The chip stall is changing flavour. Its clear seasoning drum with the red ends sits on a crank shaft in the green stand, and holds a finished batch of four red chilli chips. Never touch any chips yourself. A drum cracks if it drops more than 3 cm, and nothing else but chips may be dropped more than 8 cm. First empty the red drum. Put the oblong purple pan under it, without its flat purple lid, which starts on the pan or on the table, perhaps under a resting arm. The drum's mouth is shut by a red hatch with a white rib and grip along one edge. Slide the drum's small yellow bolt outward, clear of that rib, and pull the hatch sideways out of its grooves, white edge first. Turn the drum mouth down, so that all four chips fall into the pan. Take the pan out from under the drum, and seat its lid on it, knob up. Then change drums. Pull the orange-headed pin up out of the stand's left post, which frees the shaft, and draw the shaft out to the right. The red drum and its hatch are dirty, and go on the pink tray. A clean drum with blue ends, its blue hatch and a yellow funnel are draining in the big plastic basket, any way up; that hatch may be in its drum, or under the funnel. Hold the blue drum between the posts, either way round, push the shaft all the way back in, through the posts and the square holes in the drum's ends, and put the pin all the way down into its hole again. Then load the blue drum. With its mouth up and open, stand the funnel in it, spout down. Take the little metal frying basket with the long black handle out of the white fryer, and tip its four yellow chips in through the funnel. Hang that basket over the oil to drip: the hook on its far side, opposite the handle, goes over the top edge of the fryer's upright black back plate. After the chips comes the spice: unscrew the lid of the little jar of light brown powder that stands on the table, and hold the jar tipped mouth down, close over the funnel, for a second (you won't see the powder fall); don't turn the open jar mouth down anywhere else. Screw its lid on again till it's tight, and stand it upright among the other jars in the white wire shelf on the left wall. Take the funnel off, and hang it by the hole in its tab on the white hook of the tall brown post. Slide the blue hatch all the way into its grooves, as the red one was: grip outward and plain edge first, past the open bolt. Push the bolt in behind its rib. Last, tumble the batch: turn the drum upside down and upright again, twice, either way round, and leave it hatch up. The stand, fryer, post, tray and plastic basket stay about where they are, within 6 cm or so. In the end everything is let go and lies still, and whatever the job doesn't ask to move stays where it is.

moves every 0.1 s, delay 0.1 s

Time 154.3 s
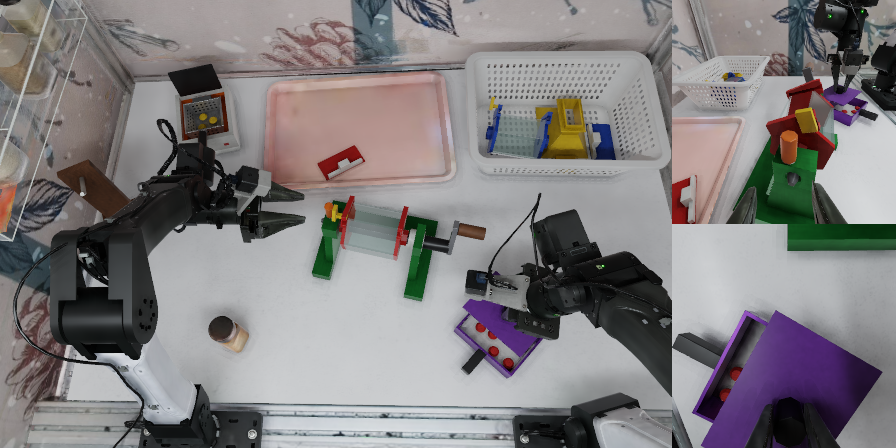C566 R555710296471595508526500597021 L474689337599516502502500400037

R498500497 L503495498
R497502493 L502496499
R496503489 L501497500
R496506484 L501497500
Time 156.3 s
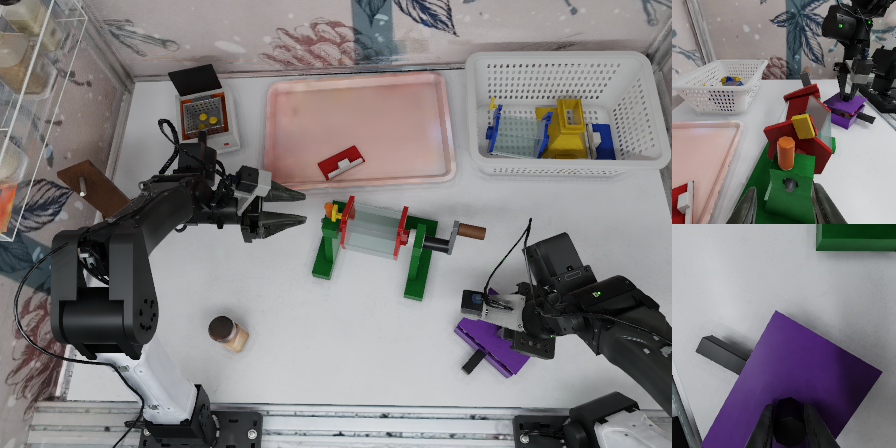C566 R553712290470595508525500597021 L475688336599514501501500400037

R501507498
R501507498
R501507498
R501506498
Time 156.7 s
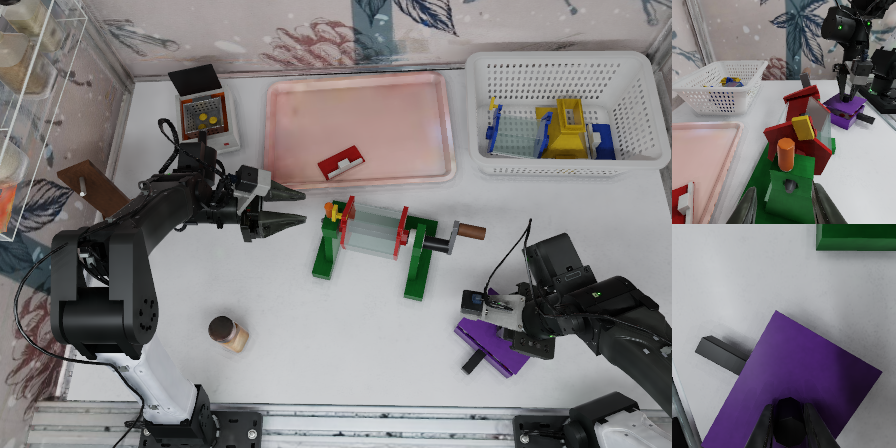C566 R553713289470595508525500597021 L475688336599514501501500400037

R500504499
R501502500
hold
hold
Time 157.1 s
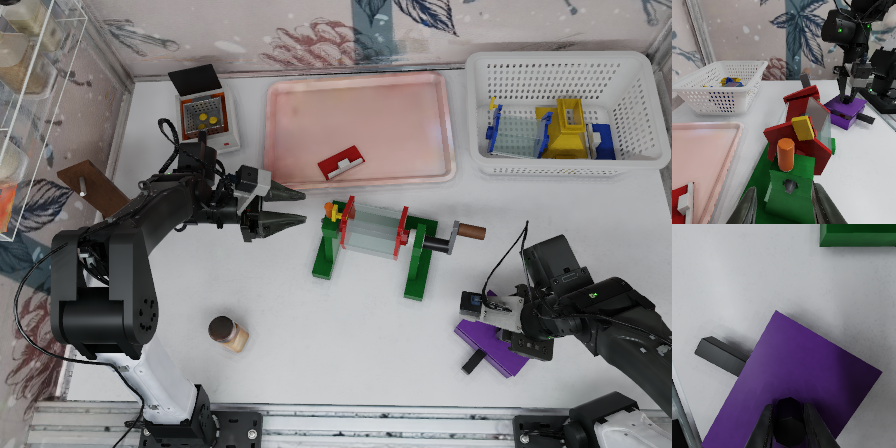C566 R553714289470595507525501597021 L475688336599513501501500400037

hold
R501501500
R501502500
R501503499
R501504499
R500505500
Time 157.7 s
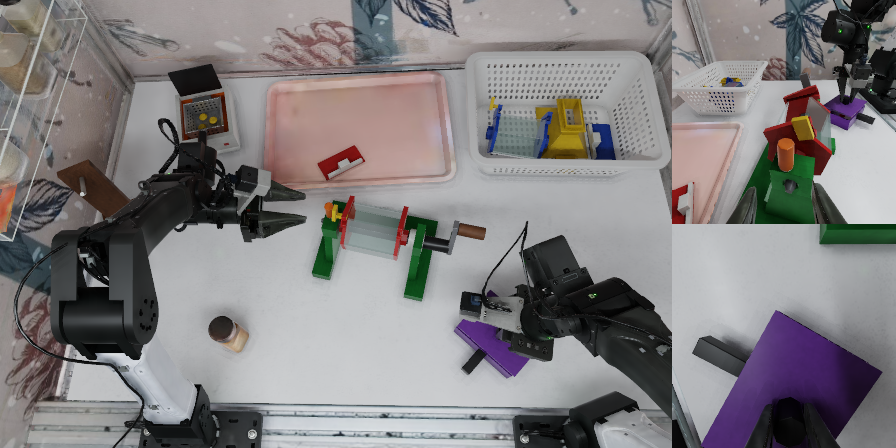C566 R553714289471595507526501597021 L475688336599513501501500400037

R500506501
R500506501
R500505501
R500504500
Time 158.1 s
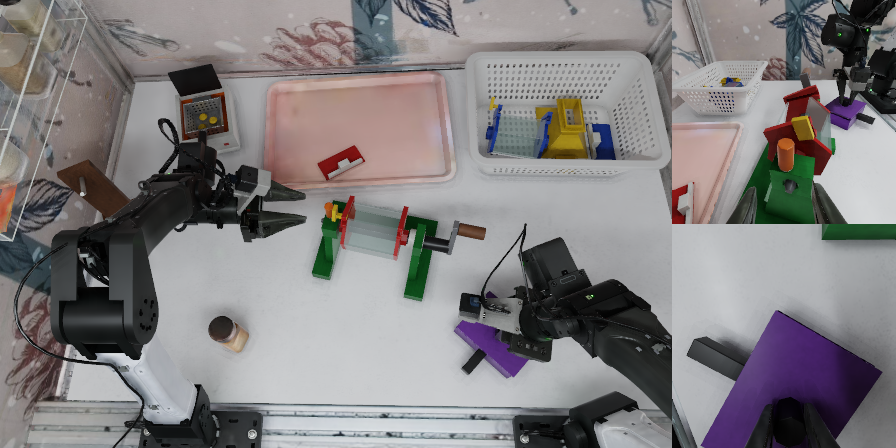C566 R553716289470595508526500597021 L475688336599513501501500400037

R501503499
R501502499
hold
hold
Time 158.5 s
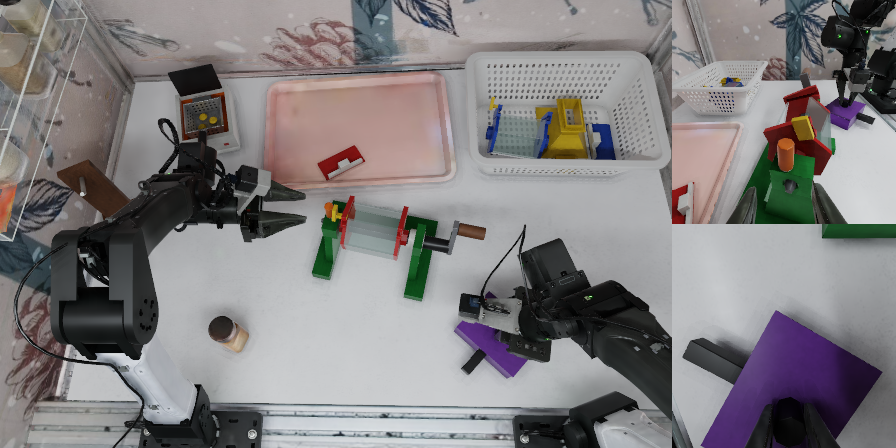C566 R553717289470595508526500597021 L475688336599513501501500400037

hold
R501501499499500499535 L502501500
R500501499499500499535 L504501500
R500501499499500499528 L508502500
L513503498
L518501498
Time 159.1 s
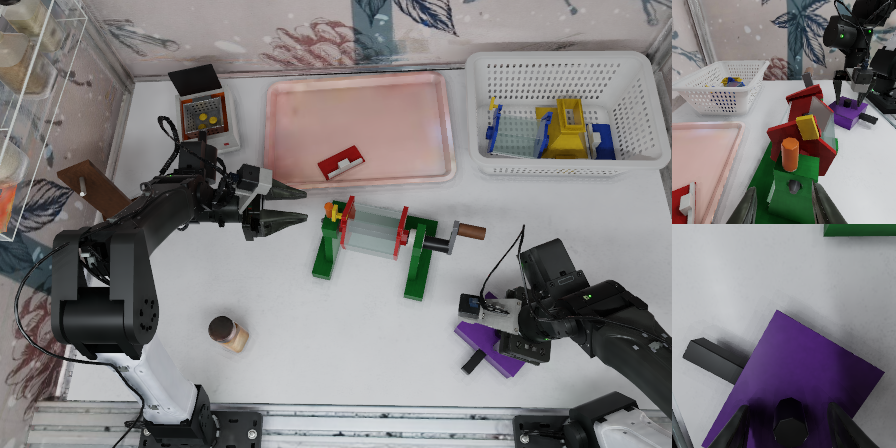C566 R553717289471595507526501597054 L476689337599513501501500400037

L520498500
L519497503504499501500
L518497505504498502500
R502495500 L513497507504497502500
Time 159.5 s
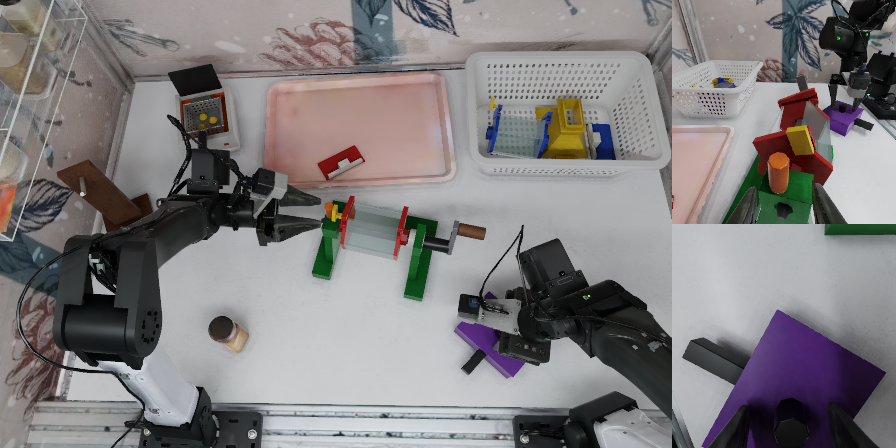C566 R553717289471595507526501597054 L482690335599512498498497400037

R503491500 L509497507504497503500
R505484500 L505497505504497503500
R505478501 L502498504503497503500
R506477502 L502499503503497503500
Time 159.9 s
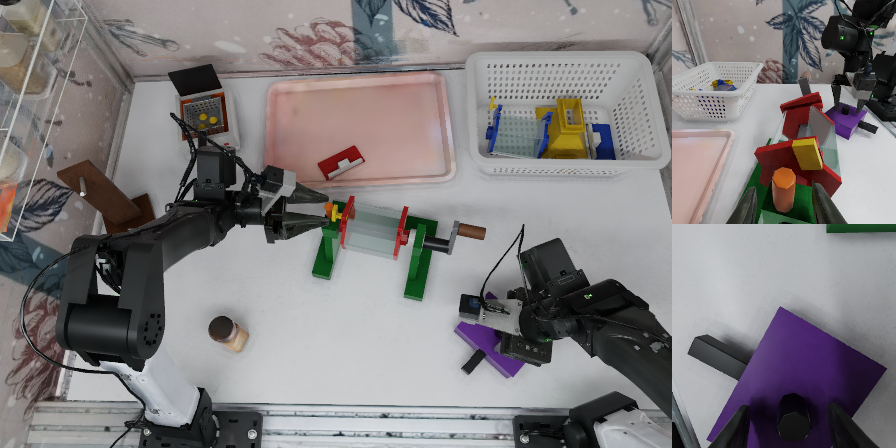C566 R553715288472596506526501596054 L484689336599512498498498400037

R505480500 L501499502503497502500
R504486498 L501499502503497502500
R503488498 L501500501503497503500
R503487499 L501500500503498503500
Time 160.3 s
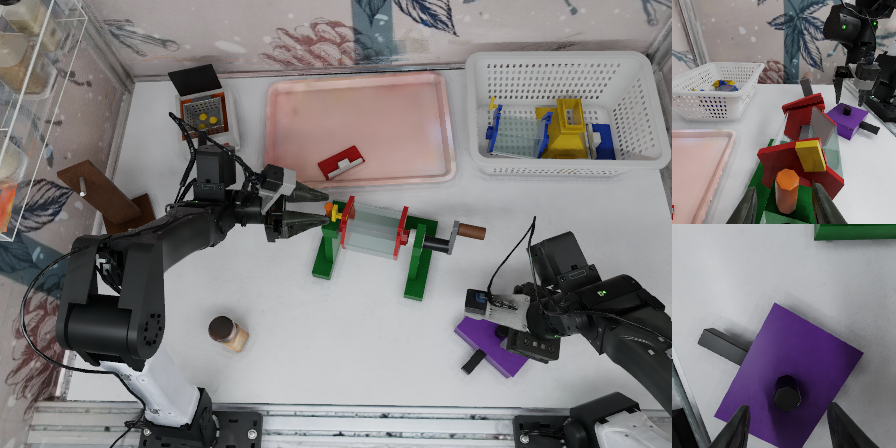C566 R555711289472596507527501596054 L484689336599512499499498400037

R503486500 L501500500503498503500
R503484501 L501500500503498503500
R502487500 L501499501503498503500
R501489500 L501499501504498502500
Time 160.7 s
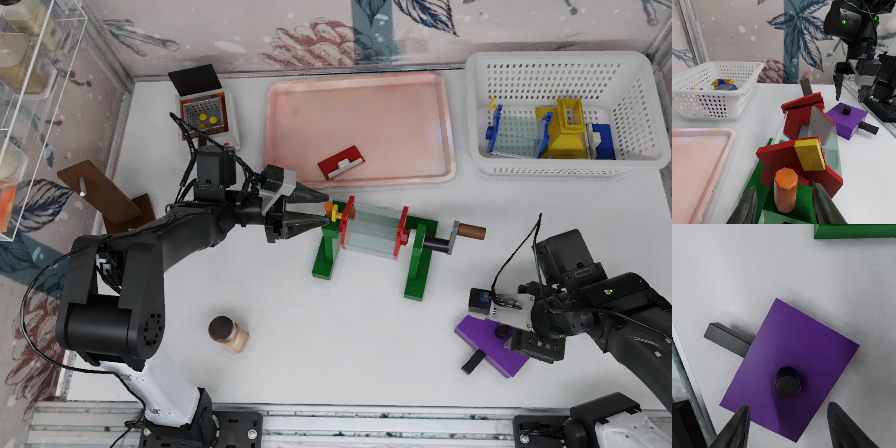C566 R556709288472596507527501596054 L484690336599512499499497400037

R500491500 L502498502504498502500
R500492501 L502498502504498502500
R499492502502499502500 L501499501503498502500
R499492502502499502500 L501499501503498503500
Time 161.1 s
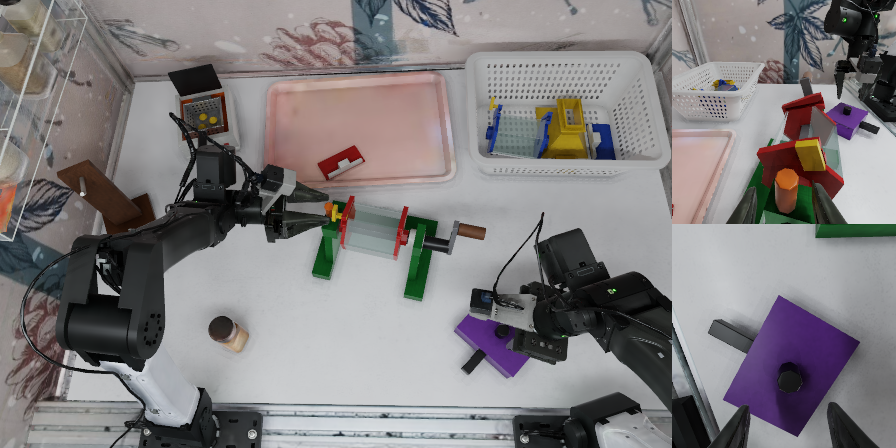C566 R556708288473596506527501596054 L484689336599512499499498400037

R499492502502499502500 L501499501503498503500
R499493502 L501499501503498503500
R499493503502499502500 L502498502504498502500
R499493503502499502500 L502498502504498502500
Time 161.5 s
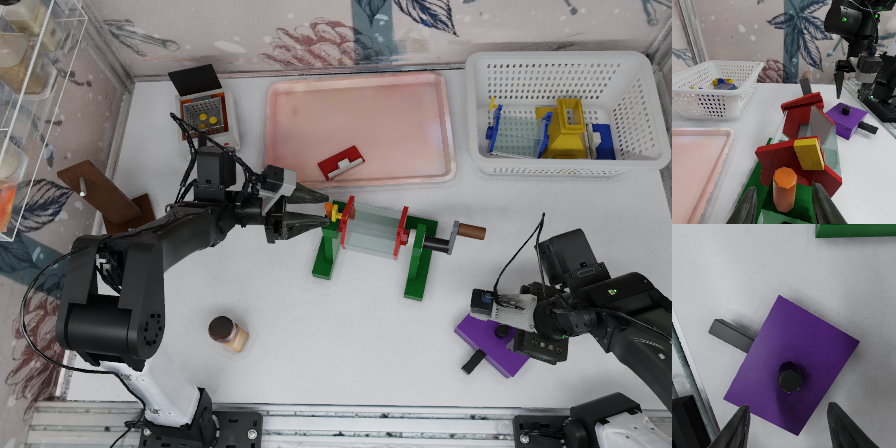C566 R556708288472596506527501596054 L484690336599512498499496400037

R499493503502499502500 L501498502504498502500
R499493503502498502500 L501499501504498503500
R499493502502498502500 L501499501503498503500
R498494502 L501499501503498502500
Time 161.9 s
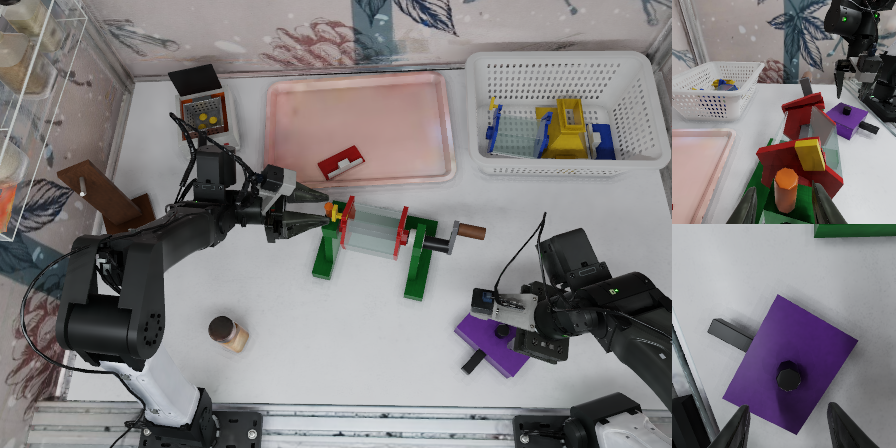C566 R557708288472596507527501596054 L484689336599512499499497400037

R498495501 L501498502504498502500
R498495501 L501498502504498502500
R498495501 L502499501504498502500
R498495501 L501499501503498502500
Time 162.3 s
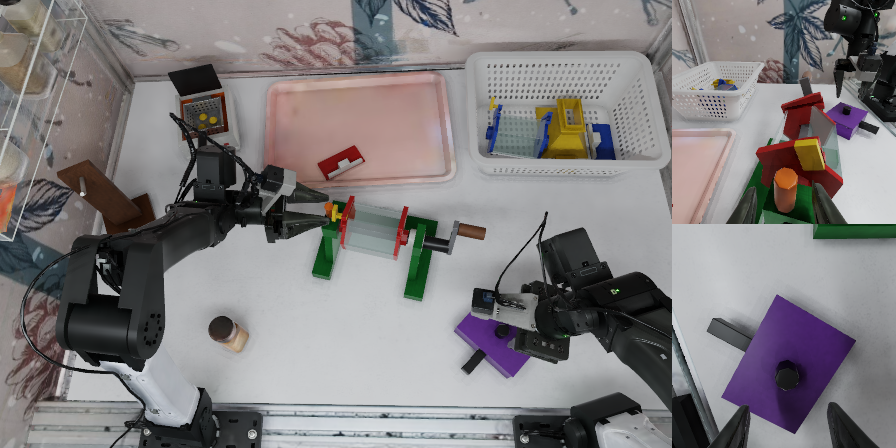C566 R557707288472596507526500597054 L484689336599512499499497400037

R498495501 L501499501503498503500
R498495501 L501499501503498503500
R498495501 L501499501503498503500
R498497500 L501498502504498502500
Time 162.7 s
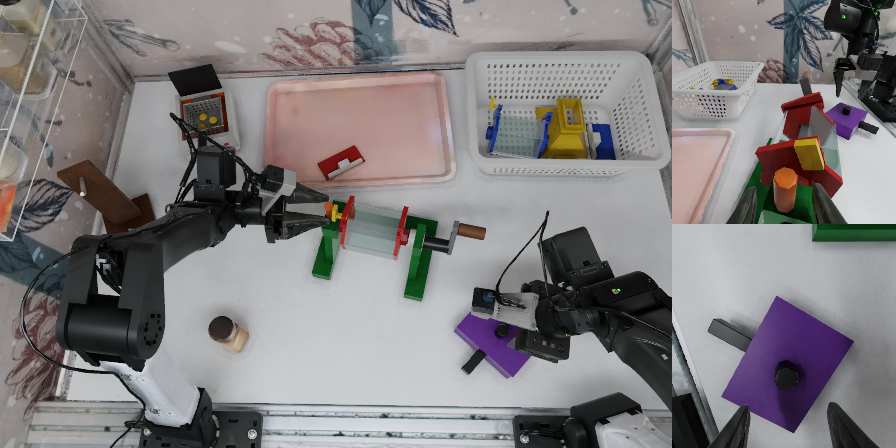C566 R556707288472596508526500597054 L484690336599512498499497400037

L502498502504498502500
L502498502504498502500
L501498502504498502500
L501499501503498503500
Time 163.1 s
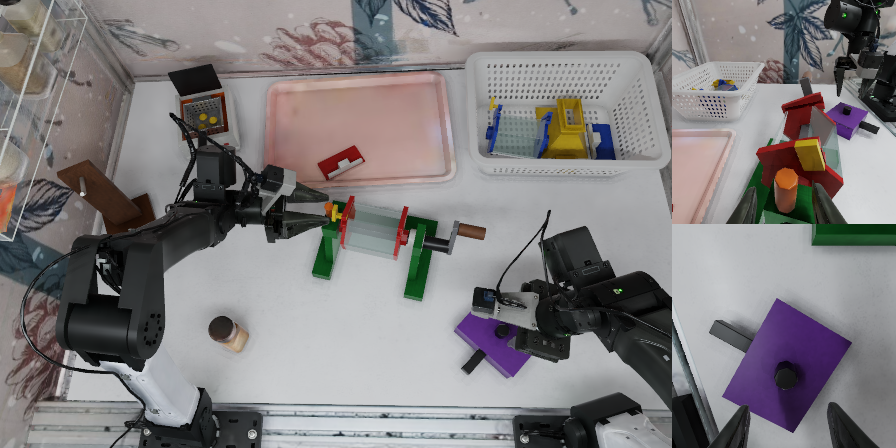C566 R556706288471595508525500597054 L484689336599512499499498400037

L501499501503498503500
L501499501503498502500
L502498502504498502500
L502498502504498502500
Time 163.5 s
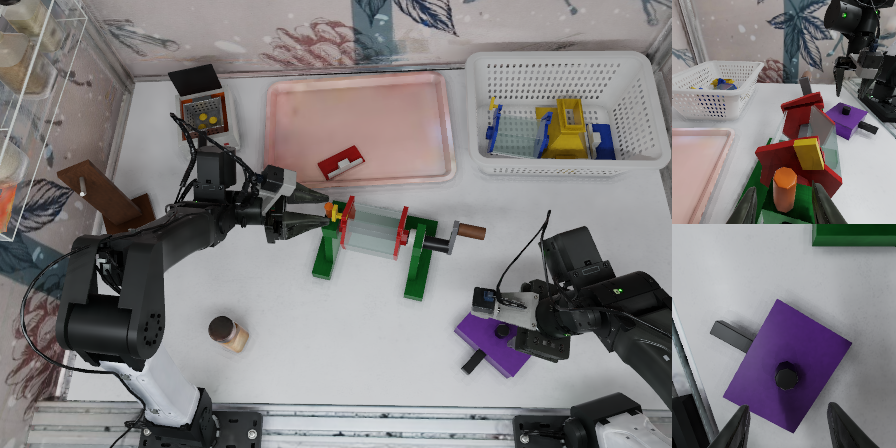C566 R556706288471595508525500597054 L484690336599512498499497400037

L501499501503498502500
L501499501503498503500
L501499501503498503500
L501499501503498503500
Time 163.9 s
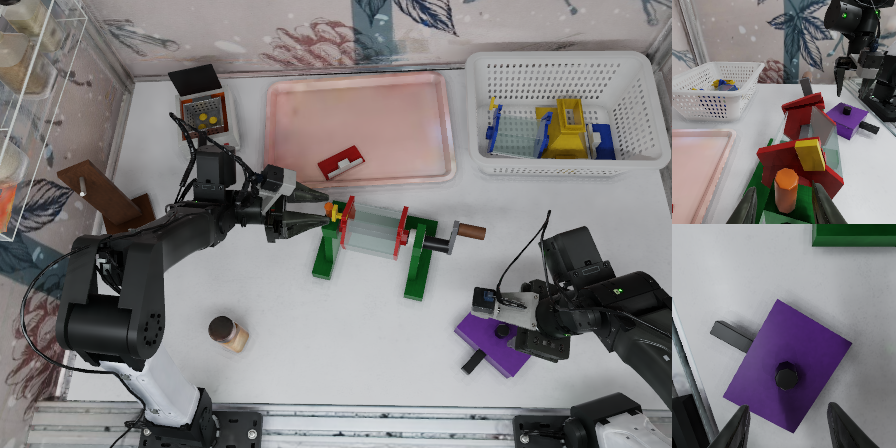C566 R556706288471595508525500597054 L484689336599512499499497400037

L501498502504498502500
L502498502504498502500
L502498502504498502500
L501498502504498502500
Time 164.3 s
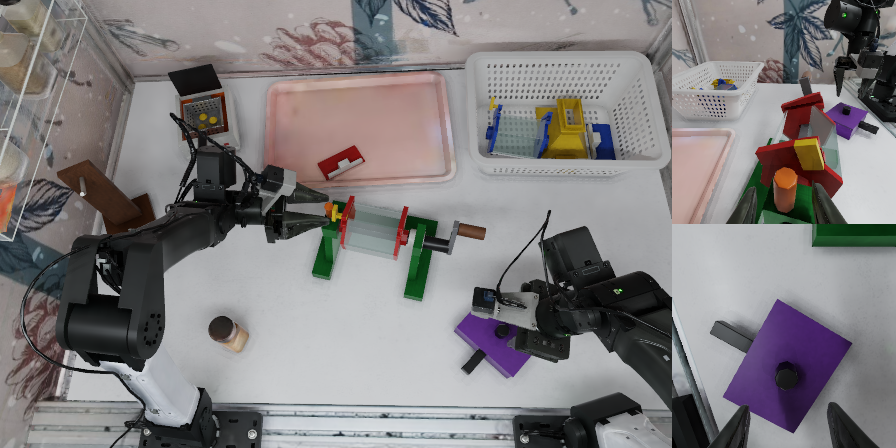C566 R556706288471595508525500597054 L484689336599512499499497400037

L501499501503498502500
L501499501503498503500
L501499501503498503500
L501499501503498503500
L501498502504498502500
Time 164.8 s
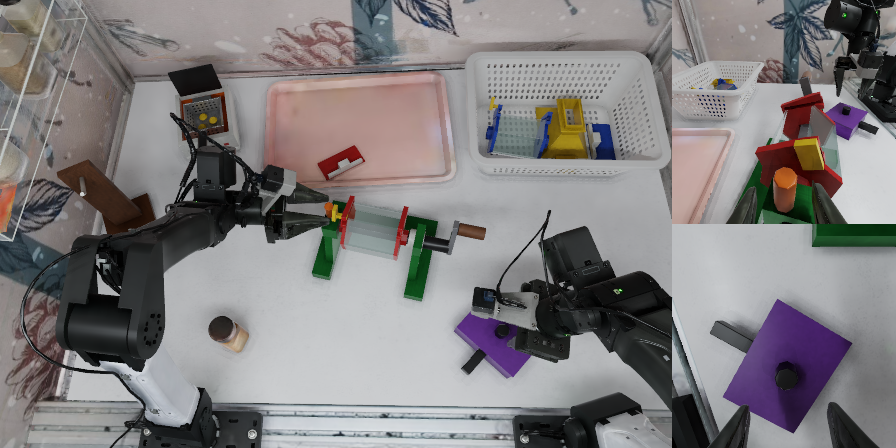C566 R556706288471595508525500597054 L484690336599512498499496400037

L502498502504498502500
L502498502504498502500
L502498502504498502500
L501499501504498502500
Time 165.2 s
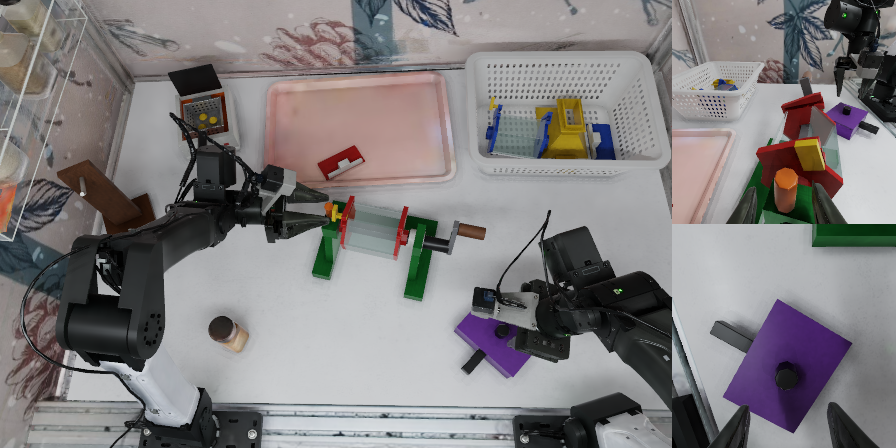C566 R556706288471595508525500597054 L484689336599512499499497400037

L501499501503498503500
L501499501503498503500
L501499501503498503500
L502498502504498502500
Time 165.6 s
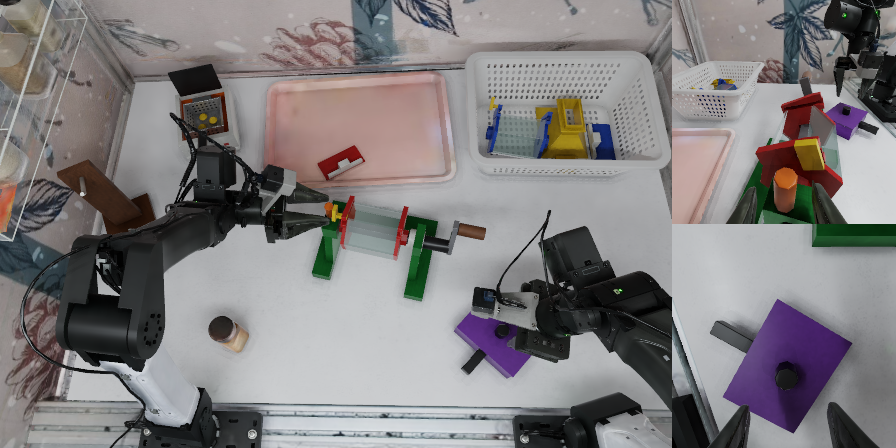C566 R556706288471595508525500597054 L484690336599512498499497400037

L502498502504498502500
L501498502504498502500
L501499501504498502500
L501499501503498503500
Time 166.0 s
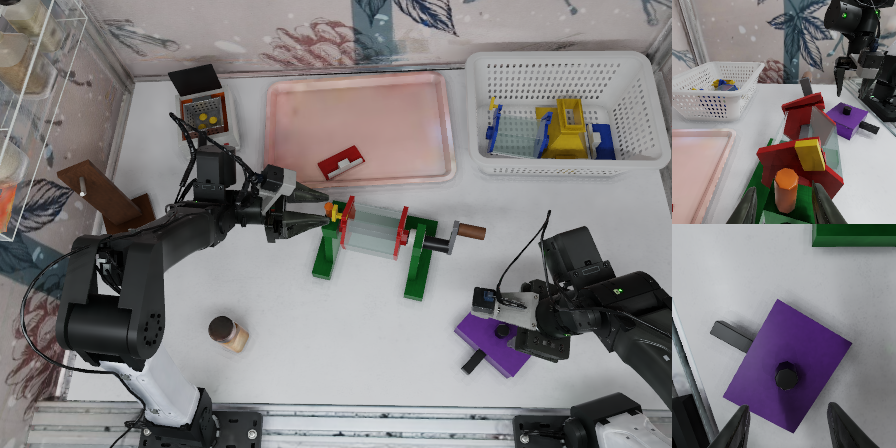C566 R556706288471595508525500597054 L484689336599512499499497400037

R501498502499503501500 L501499501503498503463
R501495505498505501500 L501499501503498503463
R502488511496510503500 L502498502504498502485
R503483517494515504500 L501498502504498502487
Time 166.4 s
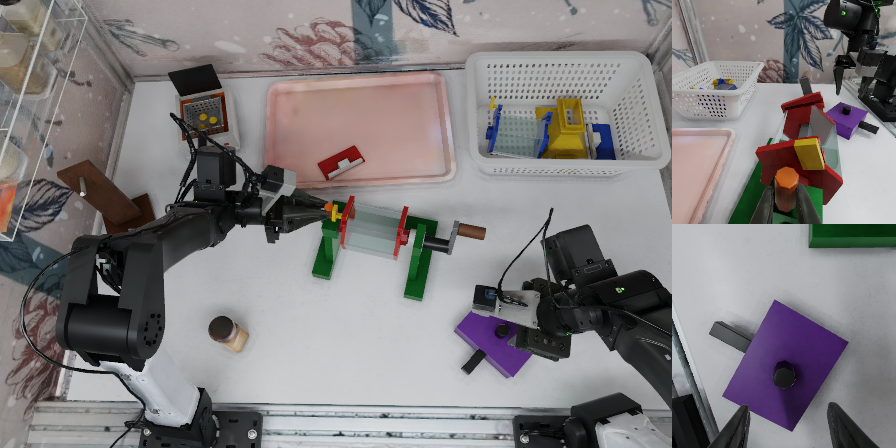C566 R556705289470595508527500596054 L484690336599512499499497400014

R505479520491520506505 L502498502504498502487
R506478521490523507505 L501499501503498502487
R507478520489524508505 L501499501503498502490
R508478520488525509500 L501499501503498502490
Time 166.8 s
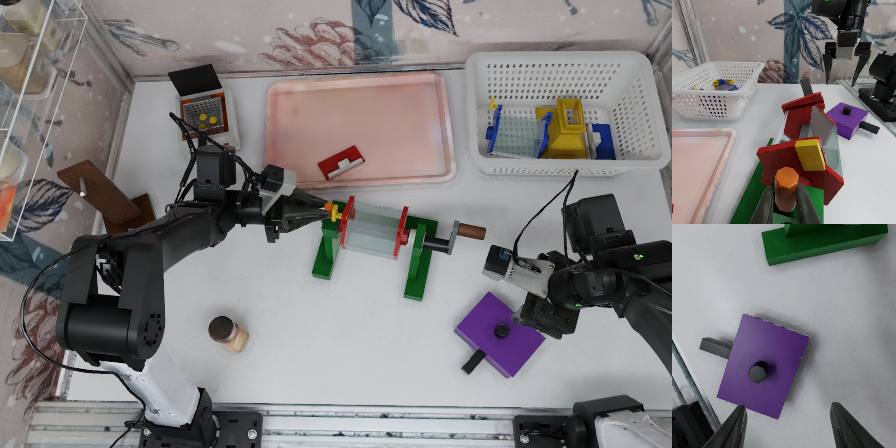C566 R559697298467594510545506589059 L484689336599512499499497400014

R509479520487525509500 L502497501503498502490
R510479520487525509500 L501494501503498502490
R510481520487525509500 L501488501503498502490
R511482519488525509500 L501481501504498502490
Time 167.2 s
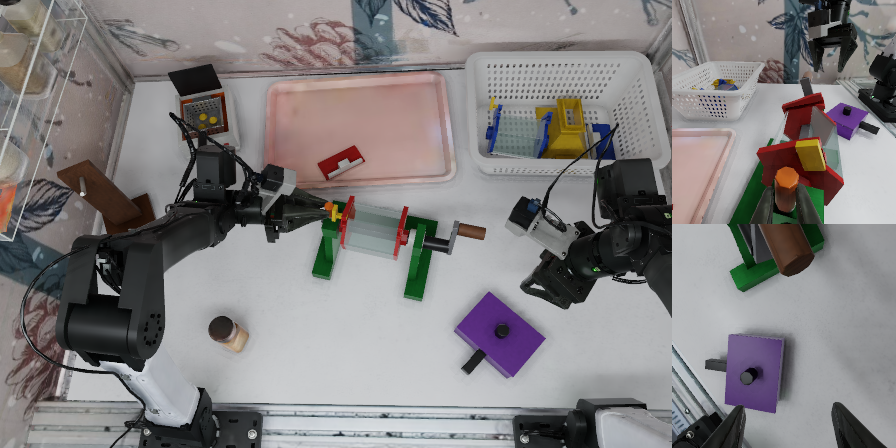C566 R563689307462592512565517574061 L484689336599512499499497400014

R511485520488526509506 L502475501504498502490
R511487521488526508506 L502471501503498502490
R511489523488526508505 L501468503502497503490
R511491524488527507500 L501468504501497504490
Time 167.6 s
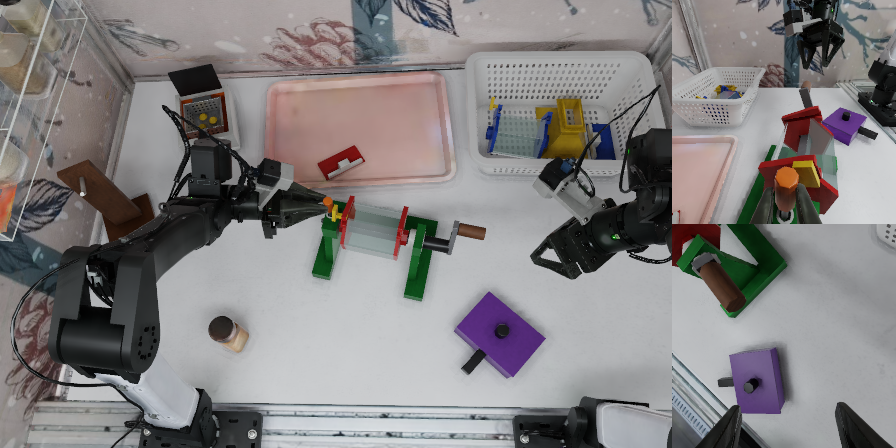C566 R567684314458590515578527557066 L484684336599512499499499400014

R511493525488527506500 L496483513499493511490
R510495525488528506500 L492499520496489517490
R510498527489528505500 L485515520494487523490
R509500528489529504500 L480526517492487527490
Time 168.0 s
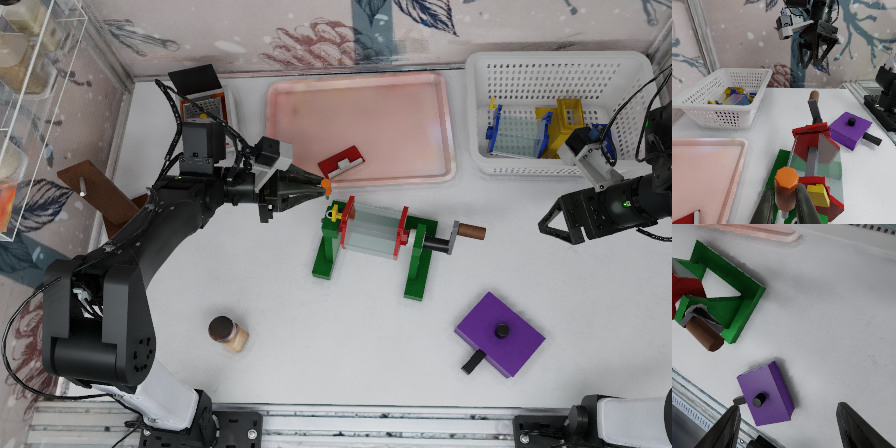C566 R571679323458589518588536530068 L484675340598519503504499400014

R508502530490529504500 L476532513490488529490
R508503532490530503500 L472536510489489531490
R508504533491530502505 L470539506487491532490
R509505535492530501505 L468538503487493532490
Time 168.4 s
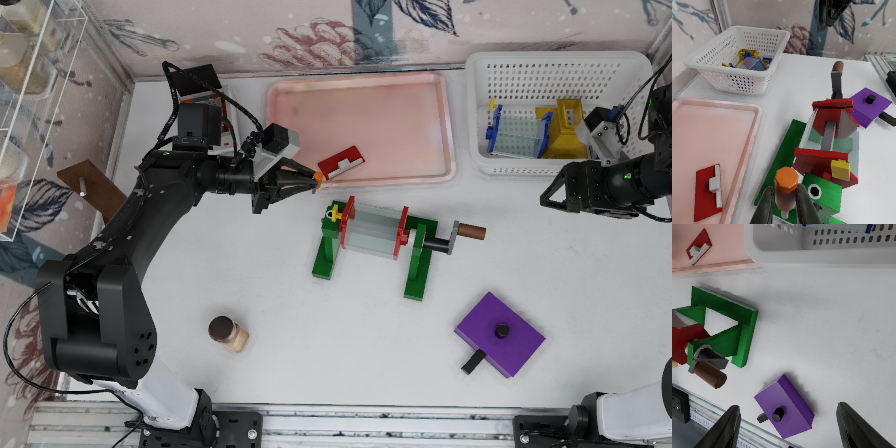C566 R573678331458588521591542502069 L479679345590542510514495401014

R509506536493531501500 L467537502487493532490
R508506537493530501500 L465536501488493532490
R507506538494530501500 L465536502488493532490
R507506538494530502500 L464535504489493532490
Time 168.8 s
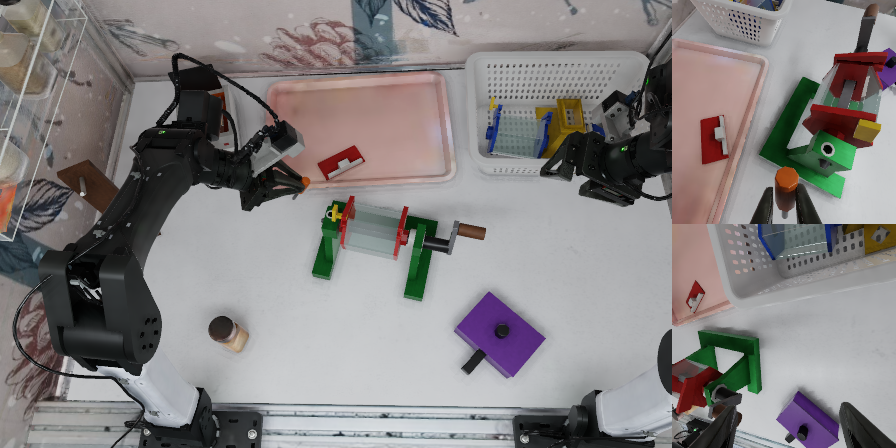C566 R575678341462589525586544474072 L472687347575565510522490403014

R506507538495531502500 L465536503489492532490
R506507538495531503500 L467537500489492532490
R506507538496531503500 L468538496488491532490
R507507539497531503500 L472538494488492532490
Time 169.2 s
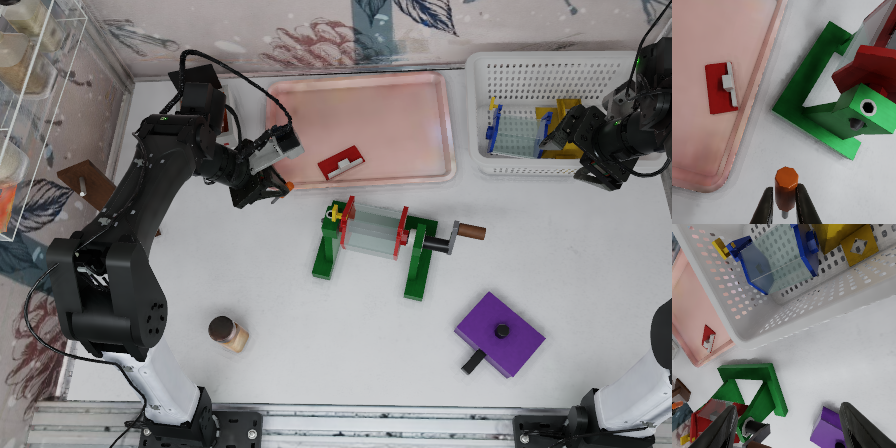C566 R576679349466589529576545452072 L464694349557582509530489405014

R507507538497531504505 L474540490488492532490
R506507539498531504505 L475541487488491532490
R505507539498531505500 L475541483489491532490
R505508539498531505500 L475542479489491533490
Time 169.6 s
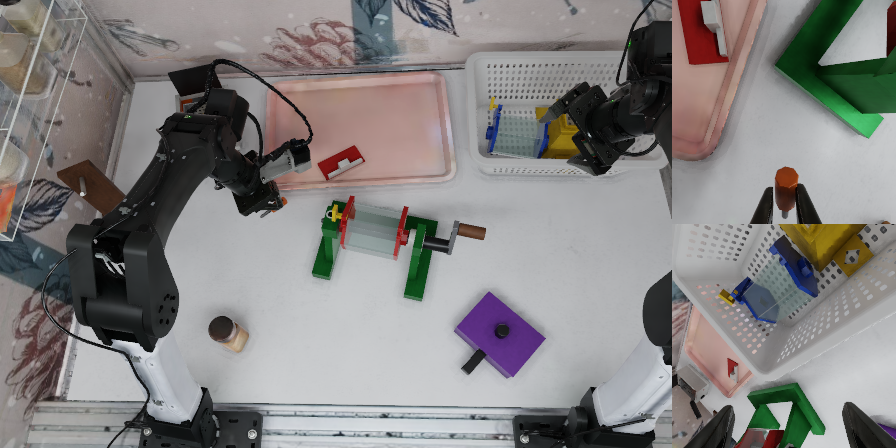C566 R577679360470589535554546430076 L459705346530595502539489408014

R505508539499531506500 L474543476490492532490
R505508538499531506500 L474542477492492531490
R505508538500531507500 L476538482494494525490
R505508538500530507500 L479534490497495520490
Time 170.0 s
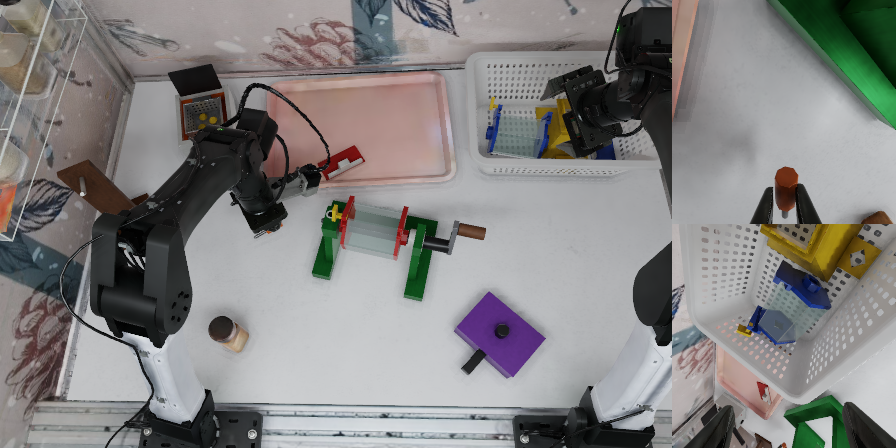C566 R577680369474588541529547417076 L455715340506600493546492412014

R505509538500530507506 L483529496500497514490
R505512538500530508506 L487526498501498511490
R506516533500527506512 L490520499501499508490
R506519528499522504509 L492515499500499507490
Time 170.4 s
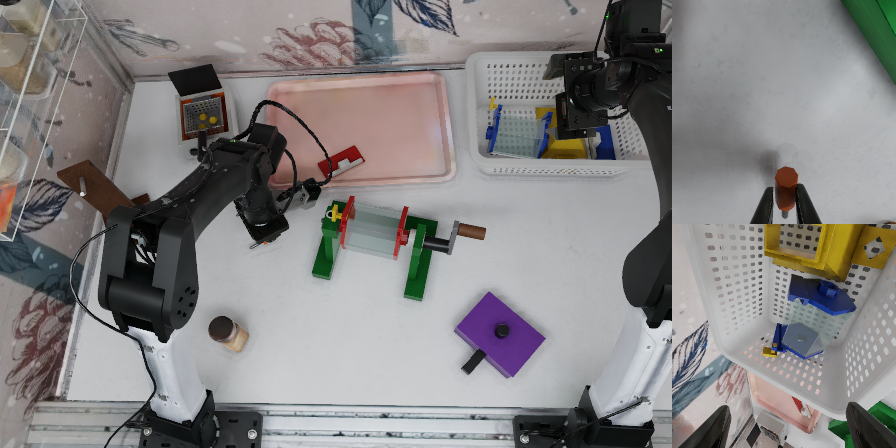C566 R577682378477586546502548412084 L452722338496600492549495413014

R507519523499518502505 L492512498500499507490
R507517521500515501500 L492511497499499506490
R507515518500512500500 L492510496499500506490
R506512516501510499500 L493510495499500506490
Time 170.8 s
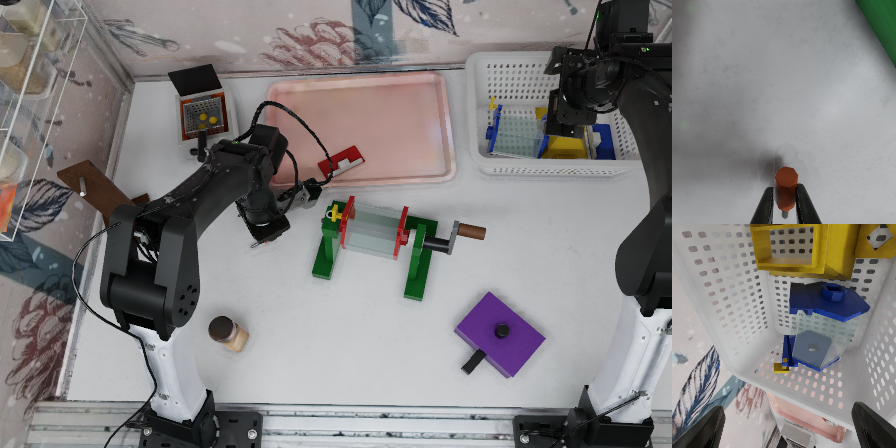C566 R578686383480586547486545412090 L452723339496600494549497413014

R506512515501508498500 L493510495499500506490
R505514514501508498500 L492510494498500506490
R505515514500508498500 L492509494498500506490
R505516514500507498500 L492509494498500506490
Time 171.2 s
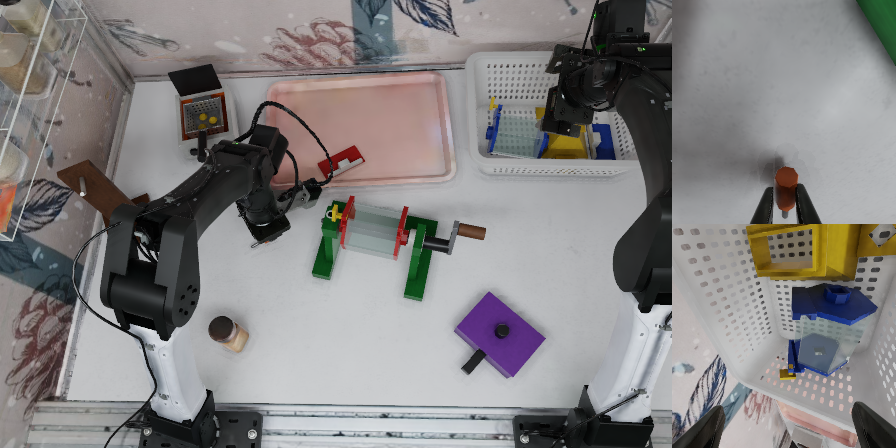C566 R579687385482586548480544413090 L452724339496600494549497413014

R505513512501505498500 L492509494498500506490
R505511510501504497500 L492509494498500506490
R505509509501504497500 L492509494498500506490
R505509508501503497500 L493508495498500506490
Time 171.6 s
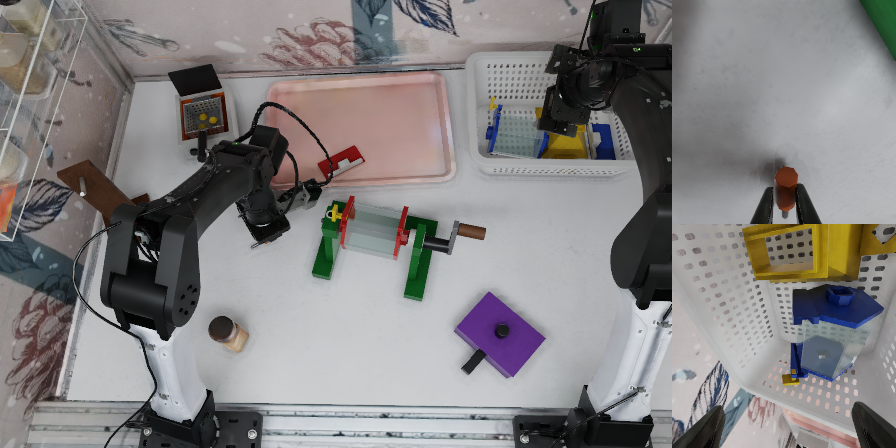C566 R579689386482586548478544413090 L452724339495600493549497413014

R505509508501503497500 L496505497499500504490
R505509508501503497500 L497503498
R505509508501503497500 L497502499
R505509508501503497500 L497502499
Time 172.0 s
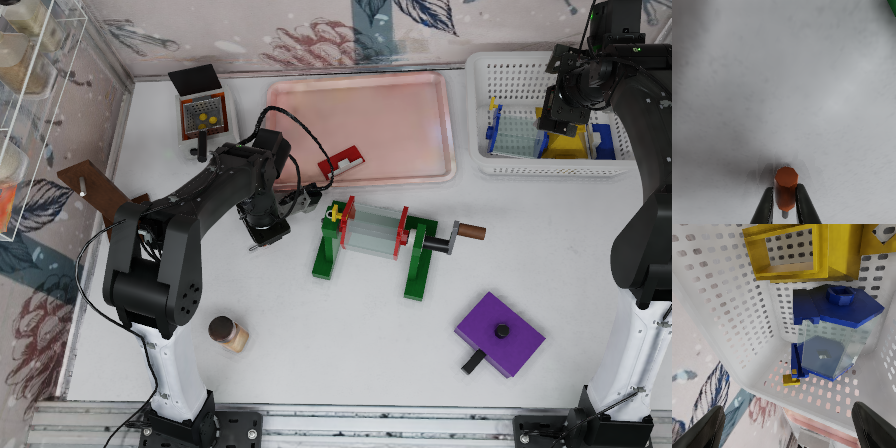C566 R579688386482586548477544413090 L451725338492599493549498413014

R505509508501503497500 L497502499
R505509507501502497500 L497502499
R504509506500502497500 L497502499
R502508504 L498502498
R502506503 L498502498
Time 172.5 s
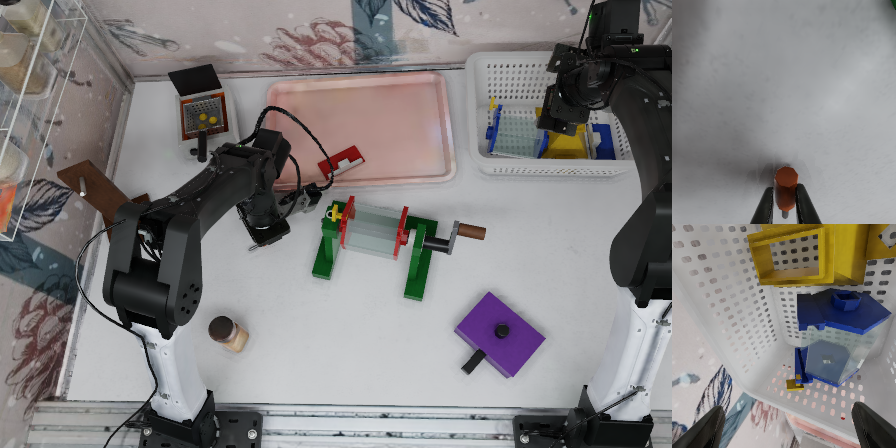C566 R580690387484586549476545414090 L451725338492599493549498413014

R501504502 L498502498
R501502502 L498502498
R501502502 L499502499
R500502502 L499502498
R500502502 L499502498
R501502502 L499502498
R501502502 L499502498
R501502502 L499502498
R501502502 L499502498
R501502502 L499502498
R500502502 L499502499
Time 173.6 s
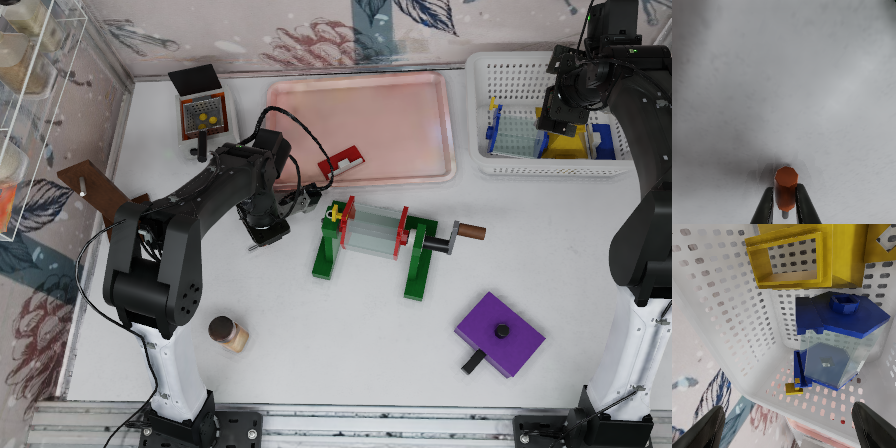C566 R580690387485586548476544414090 L451725338491599493549498413014

R500502502 L499502499
R500501502 L499502498
L499502499
L499502499
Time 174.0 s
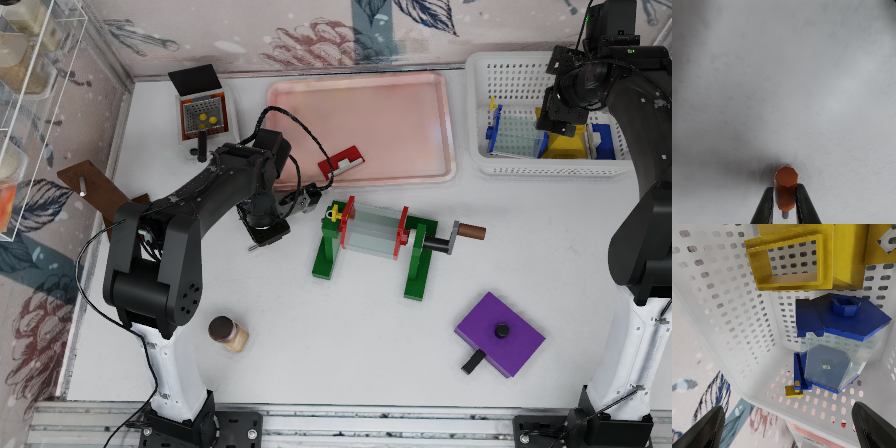C566 R580691388486586548476544414090 L451725338491599493549498413014

L499502499
L499502499
L499502498
L499502498
L499502498
R498503499499500500500 L499502498499500500523
R498505498497500500500 L499502499499500500523
R495512496493500499500 L499502499499500500519
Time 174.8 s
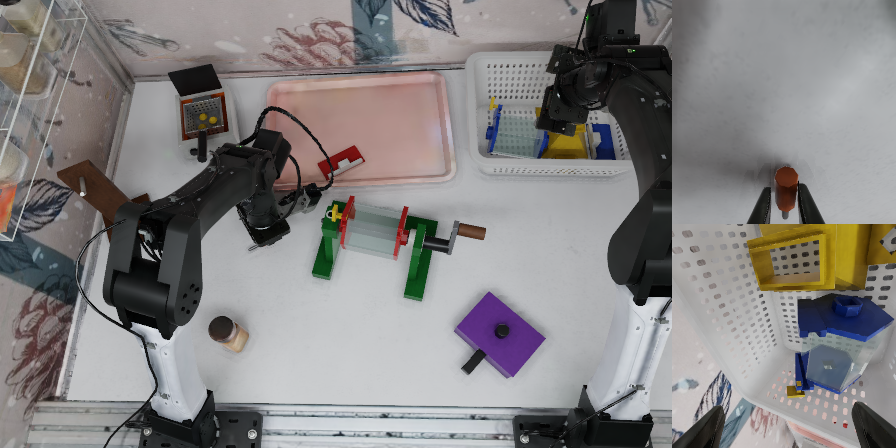C566 R580691388486586549476545414090 L450726338491599492549498413026

R492519493489501499500 L501497503
R490527487483501499500 L502494504
R488533482479501499500 L502494504
R490534480478501499500 L502494504
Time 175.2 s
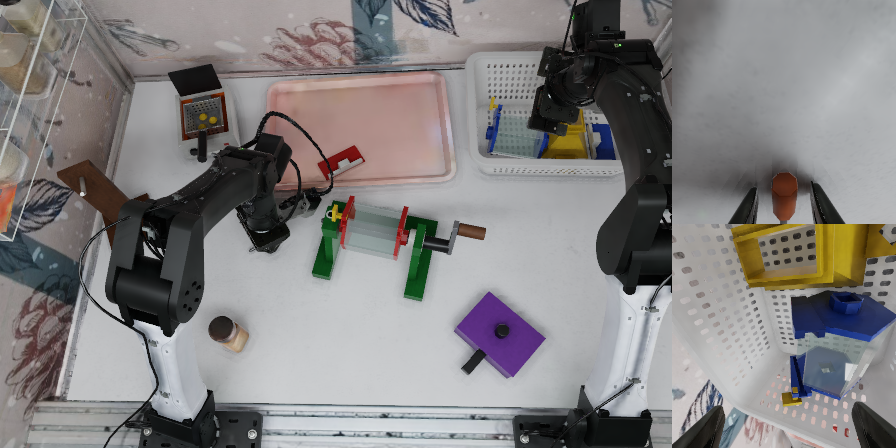C566 R577695389486590542477538411090 L450727337490599491549497413035

R491534477478502499500 L502494504
R494530478481502499500 L502489505
R496526480485502499500 L503484505
R499518483489501499500 L503479505
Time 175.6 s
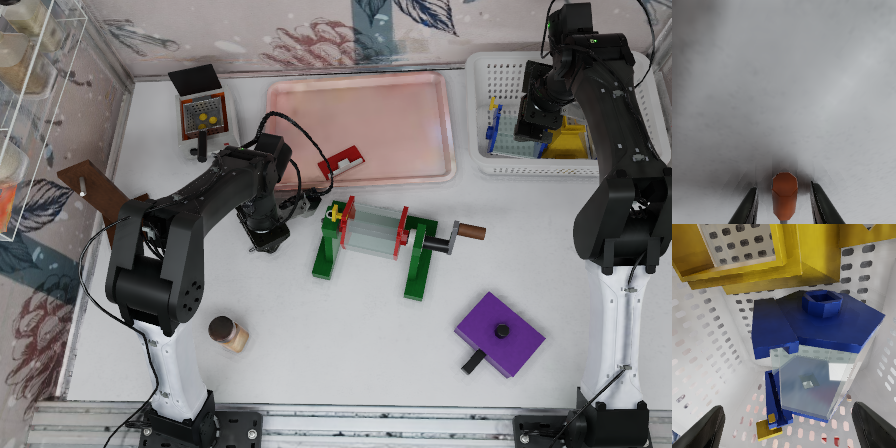C566 R574705388487595528476524406090 L450727337490599490549497413035

R500512487493501499500 L504474507503500499500
R501508491495501500500 L504472508503499499500
R501507492496501500500 L504473507503499499500
R501508491496500500500 L504473506504500498500
